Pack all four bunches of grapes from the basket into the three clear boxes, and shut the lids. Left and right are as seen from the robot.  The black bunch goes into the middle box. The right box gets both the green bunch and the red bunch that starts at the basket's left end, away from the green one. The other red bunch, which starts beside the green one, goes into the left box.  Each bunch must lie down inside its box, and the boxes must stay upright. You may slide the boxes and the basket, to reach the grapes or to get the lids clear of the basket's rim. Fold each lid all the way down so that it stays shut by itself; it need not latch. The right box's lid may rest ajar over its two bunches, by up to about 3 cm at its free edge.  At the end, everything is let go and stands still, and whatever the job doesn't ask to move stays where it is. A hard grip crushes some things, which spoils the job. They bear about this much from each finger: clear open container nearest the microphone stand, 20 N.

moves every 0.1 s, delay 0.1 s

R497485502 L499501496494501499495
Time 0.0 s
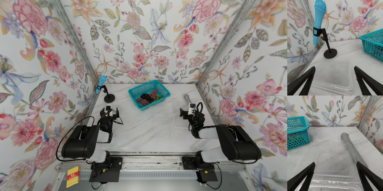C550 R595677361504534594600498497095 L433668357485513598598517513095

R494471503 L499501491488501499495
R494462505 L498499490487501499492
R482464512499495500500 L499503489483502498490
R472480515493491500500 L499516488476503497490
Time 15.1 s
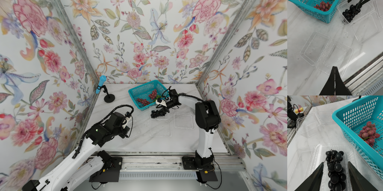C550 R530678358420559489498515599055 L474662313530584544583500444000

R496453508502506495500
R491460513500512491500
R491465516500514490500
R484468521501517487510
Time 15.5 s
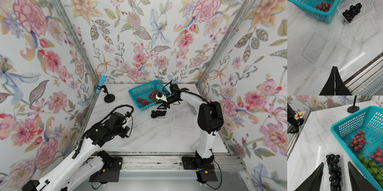C550 R529666362421561494504514599055 L474662313530584545583500444000

R480471527502520485510
R486476523502517488506
R486487526501519487517
R487502530499522484517
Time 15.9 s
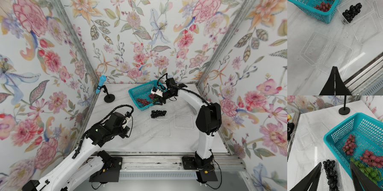C550 R522657368427568506518511598069 L474662313530584545583500444000

R482511536500525482516
R481515534500524483508
R488514527500521485505
R495513525501519487500
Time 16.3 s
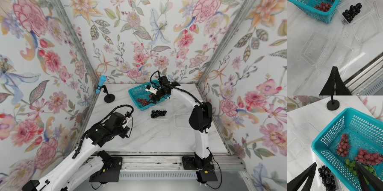C550 R514661376439577516535508593089 L474662313530584545583500444000

R499510522502516489500
R498508519502513491500
R496506516503511493500
R496505513503509494500
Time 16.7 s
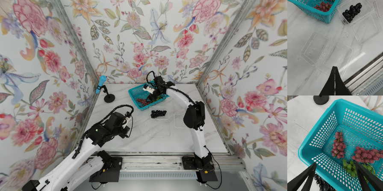C550 R512666381448583522547506588089 L474662313530584545583500444000

R497503511503508494500
R497500512504507495500
R497500512504507495500
R497501511503506495500
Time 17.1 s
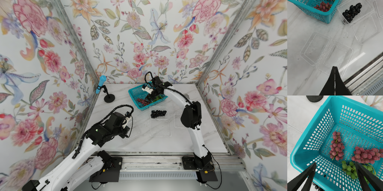C550 R511668384453585525552504585089 L474662313530584545583500444000

R497500510503506496500
R498498507503504496500
R500497504503504497500
R500495505504503497500
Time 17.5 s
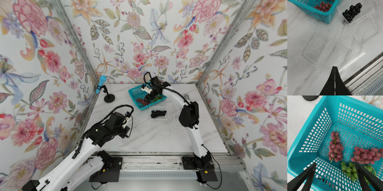C550 R510670385455586526555503584089 L474662313530584545583500444000

R500495505504503498500
R499494505504502498500
R499494504504502499500
R499494504503501500500
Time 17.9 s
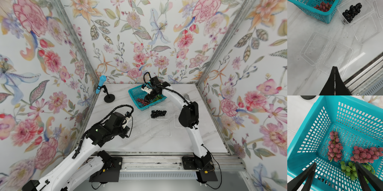C550 R510670385458586527556501583089 L474662313530584545583500444000

R499495503
R500495503
R499495502
R499495502
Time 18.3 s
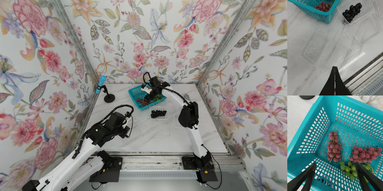C550 R510670386458586529556500583089 L474662313530584545583500444000

R499496501
R500497501
hold
hold
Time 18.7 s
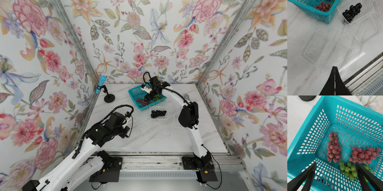C550 R510669386458586530556499583089 L474662313530584545583500444000

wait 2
R495512503
R490526507500501500500
R487533509
R485548509
R483556509497501498500
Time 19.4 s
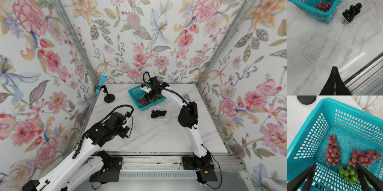C550 R508671389456584532557499582089 L474662313530584545583500444000

R485550508497501498500
R487541508
R489534508
R491531507
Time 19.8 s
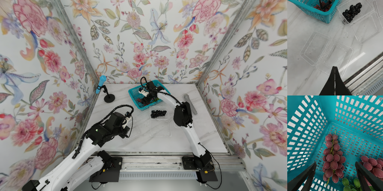C550 R504685391458586529557500582089 L474662313530584545583500444000

R491533506
R494528503
R495522500
R497515499
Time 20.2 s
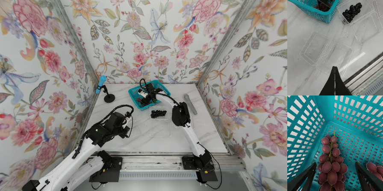C550 R502691393457585530558500582089 L474662313530584545583500444000

R498511500
R498511499500501498495
R499512498499501498495
R499512498499500498490
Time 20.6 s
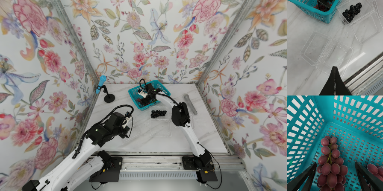C550 R501692393457585531558499582087 L474662313530584545583500444000

R500511497498500499490
R501508498499500499490
R501503499499500499490
R501501500500500500490
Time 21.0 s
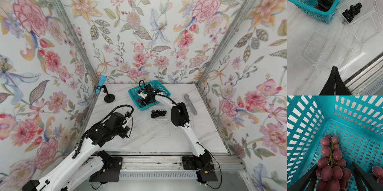C550 R501694393458586530558499582072 L474662313530584545583500444000

R501501500500500500490
R502501500500500500490
R502501500500500500490
R502501500500500500490
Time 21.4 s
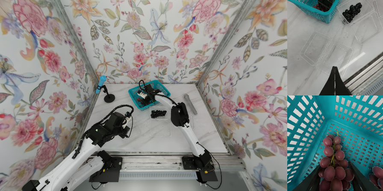C550 R501694393458586530558499582058 L474662313530584545583500444000

R502501499499500500490
R502501499499500499490
R502501499499500499495
R502500499499500499495
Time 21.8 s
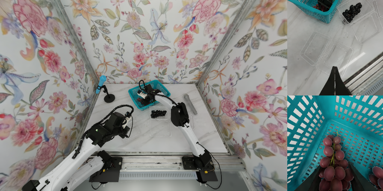C550 R500694393458585531558499582056 L474662313530584545583500444000

R502486501501500501495
R502471503503500502505
R503457505506501504500
R504443506508500505500
R504429507511500507500
R508419508511499507500 L504500510500501499500
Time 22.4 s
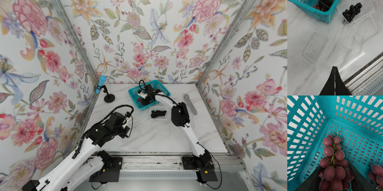C550 R501692392458585531558499582056 L474662313530584545583500444000

R513417506511497507500 L509500520
R517421503509495506500 L514498530501503498500
R512436501507495505500 L514495527503504497500
R518442496506493504500 L517492531505505495500
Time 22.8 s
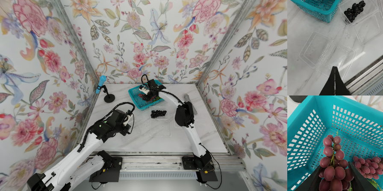C550 R504678393456582535557496582056 L474663316528586542583499445000

R523445492505491504500 L520489536506506494500
R530444487505489503500 L523491544505506495500
R524450491505491504500 L519492534505506496500
R527458489504490503500 L519492533506506495509
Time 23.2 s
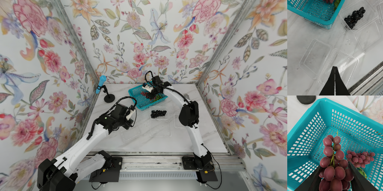C550 R513668392453582533553496585056 L479664327531586541582498442000

R530467486503489503500 L519491535506507495509
R537474481501487501500 L522492543505507495508
R527473484502489502500 L518493535505506495500
R528470487504489503500 L518493534505506495519
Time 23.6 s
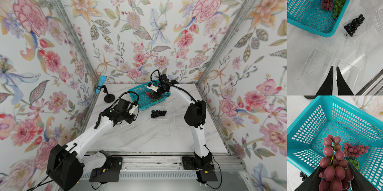C550 R522666389452583528547497588056 L483664335534584541580497439008

R529471484503488503500 L519493535505506495519
R535474480502486502500 L522493542505507495510
R525474484503488503500 L518494533504506496500
R529476484502488502500 L517495532504506496525
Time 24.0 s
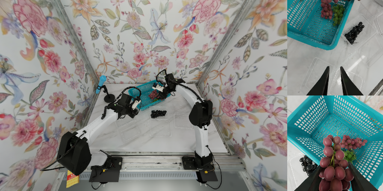C550 R535665387451584523540498592056 L488664347539582541577496436026

R530477482502487502500 L518495534504506495525
R535478478501486502500 L520497541504507495513
R526476480502488503500 L516498532503506496500
R528478480502488503500 L516498532503506496521
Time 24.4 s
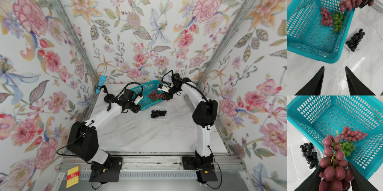C550 R547665384451586517532500595056 L492663357542581541574495433051

R529482479501486502500 L517498533503507496521
R533486477500485502500 L520499540504507495512
R524485479500488503500 L515501530503506496500
R526489481501489503500 L516503530502506496510
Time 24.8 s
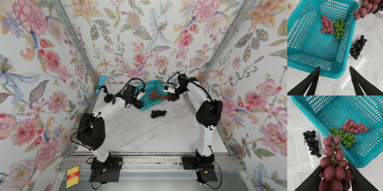C550 R556665381451586512524501597056 L497663366546579541571495430072

R527493480501488503500 L517502534503506496510
R529497479500488503500 L520503541503507496505
R531499478500488503500 L519507541502507496500
R532503480500488503500 L519508540501507496500
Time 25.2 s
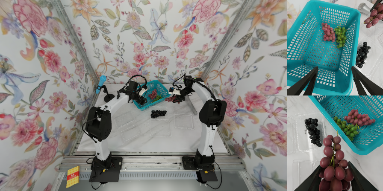C550 R569668378451587506515501599056 L502664379550576541568495427081

R528506480500488503500 L517509535500507497500
R517501483500490504500 L512508523499506498500
R512503484499491504500 L510510517499505498500
R510503486498492504500 L508510514498505498500
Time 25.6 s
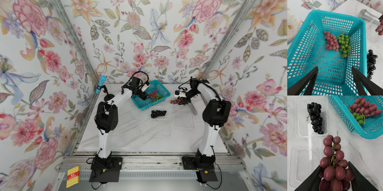C550 R580671375451587503507500600056 L507665390553574541565495424081

R510505486497493503500 L508510516499505498500
R509506486497494503500 L507511515498504498500
R508505487496496503500 L505512511498504499500
R507504487496496503500 L505511508498504499500
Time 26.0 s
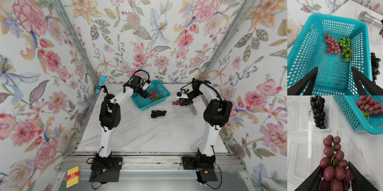C550 R583673373451587502501499600056 L510665396555573540563495422081

R505503488496497503500 L504510507498504499500
R505504488496497503500 L504510507498503499500
R505504488495497503500 L504510508498503498500
R505504488495497503500 L503511507498503499500
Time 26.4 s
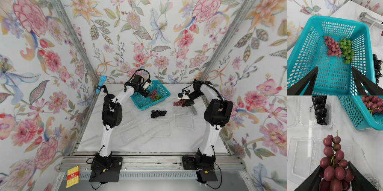C550 R586674372451587501499499600056 L511666398556573539562495421081

R503502489495498502500 L502511504498503499500
R500499490496499502500 L500511502498502499500
R499496491497499502500 L500510500498502499500
R499496491497499502500 L500509501498502499500
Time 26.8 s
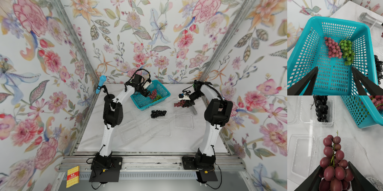C550 R587676372451587499498500600056 L512666400557573539561495421081

R498496491496499502500 L500509501498502499500
R498497491496499502500 L500509501498502499500
R499497492497500502500 L499509501
R499497495 L500506500
R499497497
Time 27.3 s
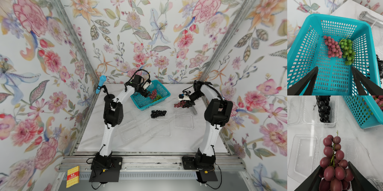C550 R587676370450587496497502600056 L512668400557573537560493420081

R499497498
R498498499
R498498500
R498498500
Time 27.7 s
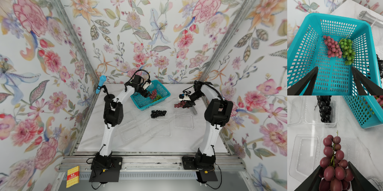C550 R587676369450587495497503600056 L512669400558573536560492420081

R499498501
R499498501
R500497501
R500498501
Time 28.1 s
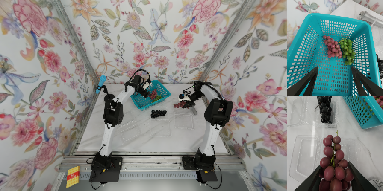C550 R587676369449586495497504600056 L512669400558573536560492420081

R500498501
R500498501
R500498501
R500498501
R501498501
R501497501
R500497501
R500497501
R500498501
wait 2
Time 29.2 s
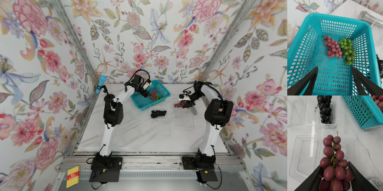C550 R587675369449586496497503600056 L512669400558573536560492420081

hold
L507512506
L514524511500498501500
L516530513500497502500
R503510499 L520537512499497503500
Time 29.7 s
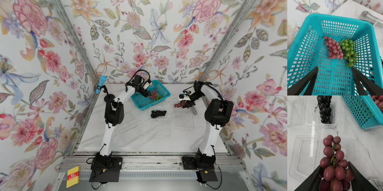C550 R587675369449586496497503600056 L513672402558573537560493420081

R506520499 L522536512500496503500
R507524498 L520528514501496502500
R506529500 L515526513501496501500
R504532502 L512523512501496500500
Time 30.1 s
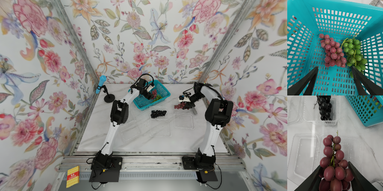C550 R588680368449586496498504600056 L520684405555575536561494421081

R502537503 L509523511501496500500
R501540503 L510524510501497500500
R501532503 L508517507
R501525502 L506509504
